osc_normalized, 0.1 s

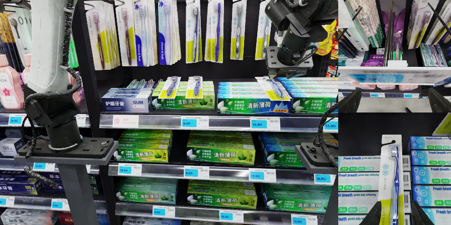R 262 -214 99, 69 -3 -72, -3 -100 1, 42. L 190 478 306, 83 2 -55, 1 -100 -2, 94. Camera -427 1 281, 91 14 -40, 13 -99 -5

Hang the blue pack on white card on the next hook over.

[0.036, 0.001, -0.024, 0.005, 0.053, 0.006, 0.11, 0.000, 0.000, 0.000, 0.000, 0.000, 0.000, -1.00]
